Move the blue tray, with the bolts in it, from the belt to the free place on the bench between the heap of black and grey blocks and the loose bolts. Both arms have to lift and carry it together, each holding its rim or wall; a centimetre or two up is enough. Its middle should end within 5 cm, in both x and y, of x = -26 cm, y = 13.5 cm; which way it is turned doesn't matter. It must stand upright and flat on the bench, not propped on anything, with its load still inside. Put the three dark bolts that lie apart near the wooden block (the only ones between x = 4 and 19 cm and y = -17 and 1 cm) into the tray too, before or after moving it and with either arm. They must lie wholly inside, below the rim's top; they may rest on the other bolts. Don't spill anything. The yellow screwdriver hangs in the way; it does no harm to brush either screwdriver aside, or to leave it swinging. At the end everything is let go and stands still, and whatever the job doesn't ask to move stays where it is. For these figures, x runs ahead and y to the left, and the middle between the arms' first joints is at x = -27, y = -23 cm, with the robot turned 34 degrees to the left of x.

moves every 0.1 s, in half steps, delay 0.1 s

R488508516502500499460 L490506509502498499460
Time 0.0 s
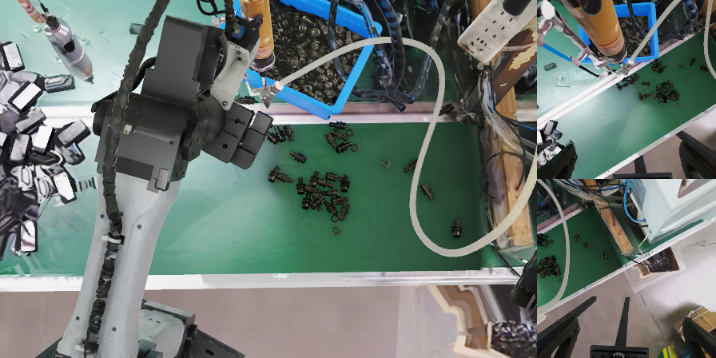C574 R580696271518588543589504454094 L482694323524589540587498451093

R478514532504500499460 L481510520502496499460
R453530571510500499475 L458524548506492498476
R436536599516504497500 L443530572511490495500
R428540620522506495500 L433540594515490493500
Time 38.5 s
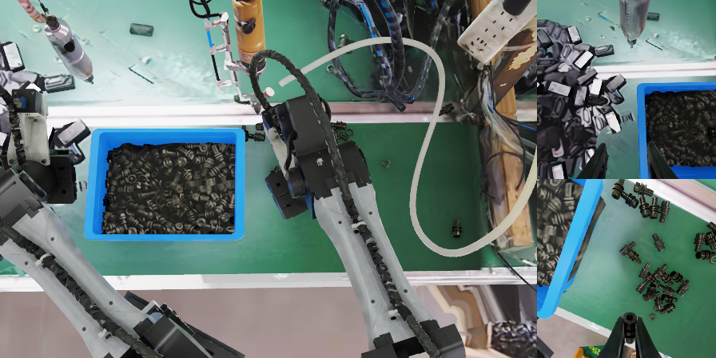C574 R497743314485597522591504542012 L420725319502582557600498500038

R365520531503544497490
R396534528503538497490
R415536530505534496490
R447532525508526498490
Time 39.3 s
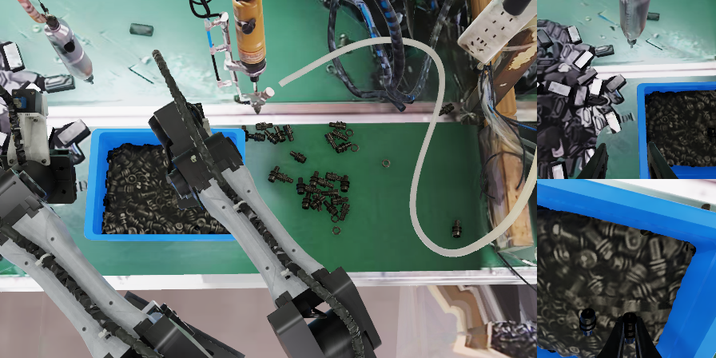C574 R472758318492597521597503522012 L420725319502582557600498500038

R496498516510504499490
R498496513510504497490
R499498511508504498490
R499496511508504498490
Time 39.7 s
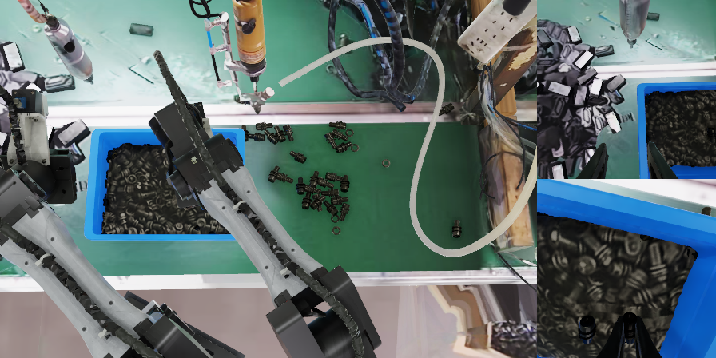C574 R471758319491597522598504522012 L420725319502582557600498500038

R499496511508504498490
R499494511508504498490
R499494511508502498490
R499494511508502498490
R501494510507502496490
R500494508507502496490
R500494508507502496490
R500494508507502496490
R500494508507502496490
R500494508507502496490
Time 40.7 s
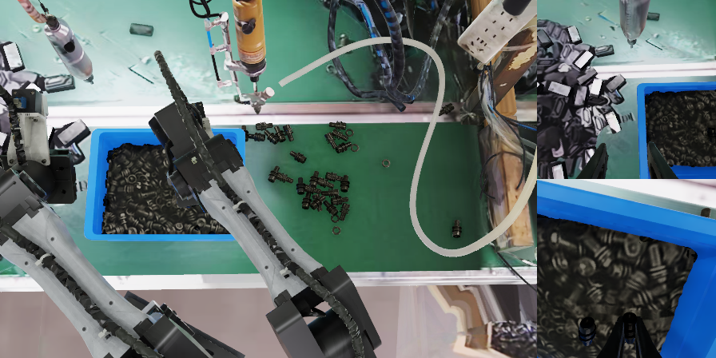C574 R472758319492597523598503521012 L420725319502582557600498500038

R499494509506502498490
R498496507
R497496505
R497496505
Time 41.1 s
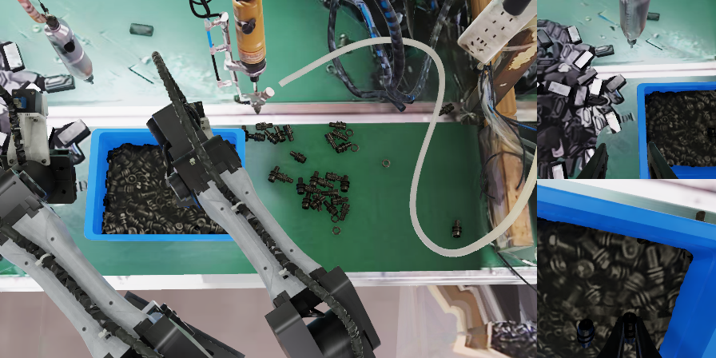C574 R472758319493597525598502521012 L420725319502582557600498500038

R497496505
R499496502
R497496503
R499496502
R499496502
R499496502
R499496502
R499496502
R499496502502500499528
R499496502502500499528
R499496502502500501521
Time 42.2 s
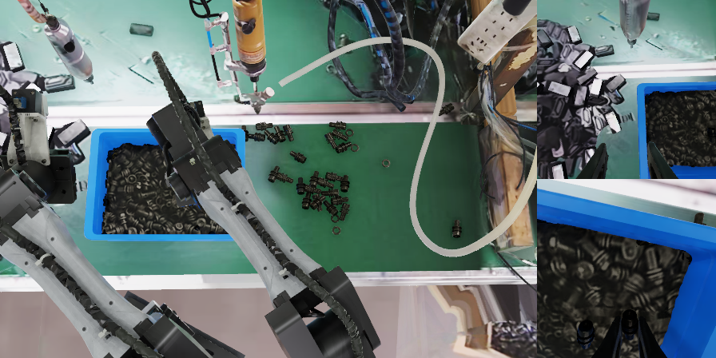C574 R472758320493597525598501521038 L420725319502582557600498500038

R497496503
R498498501
R498496501
R498480501
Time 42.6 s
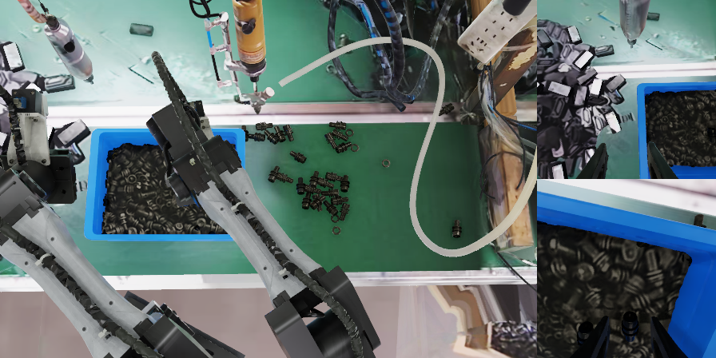C574 R472759320493597525598501521038 L420725319502582557600498500038

R498460501
R502428501
R507402502502502501500
R532408494502504499500
